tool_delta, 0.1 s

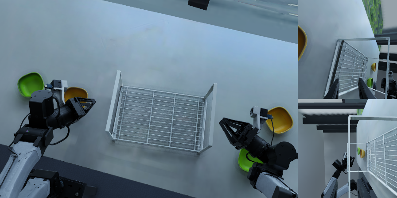R 238 884 216, -78 0 62, 0 100 0, 32. L -198 923 290, 64 56 53, 59 -80 13, 32. Camera 1057, 0 95 32, 100 0 0

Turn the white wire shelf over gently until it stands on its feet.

R499503500500500501501 L494542484467492494501
